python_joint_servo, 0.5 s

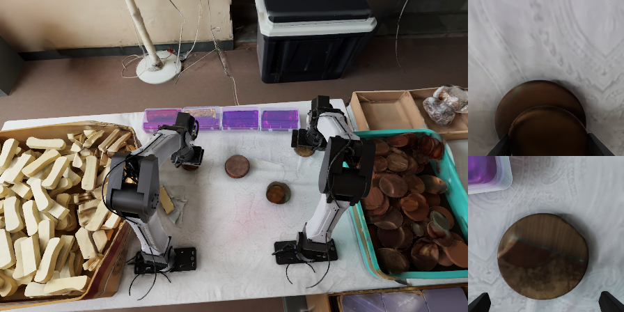R joints -11 108 75 -48 0 1, 373 -303 43, 16 -3 -99, -21 -98 0, 94. L joints -13 107 69 -44 0 -1, 353 150 25, 15 -3 -99, -21 -98 0, 64. Camera -86 -7 872, 47 -1 -88, -6 -100 -2
right.servo_j([-0.195, 1.885, 1.311, -0.832, 0.001, 0.014])
right.gripper.move(0.094)
left.servo_j([-0.223, 1.860, 1.196, -0.760, 0.003, -0.018])
left.gripper.move(0.064)

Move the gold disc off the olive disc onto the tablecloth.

right.gripper.move(0.095)
left.servo_j([-0.403, 1.617, 1.041, -0.836, 0.004, -0.022])
left.gripper.move(0.058)
